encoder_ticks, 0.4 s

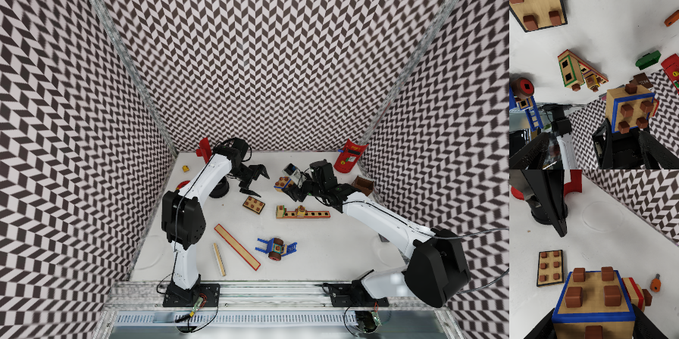R joints 25 87 63 -15 -16 -22, 371 -72 178, 54 57 -62, 79 -61 13, 64. L joints -23 116 108 -68 43 -83, 362 39 183, -9 -70 -71, 84 -44 32, 85. Camera -44 66 797, 63 1 -78, 0 -100 -1
2338,3038,2763,1873,1865,1793,64,1792,3365,3280,1279,2539,1103,85

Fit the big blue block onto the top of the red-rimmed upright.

2255,3133,2952,1535,1939,1928,23,1770,3355,3288,1302,2503,1203,85
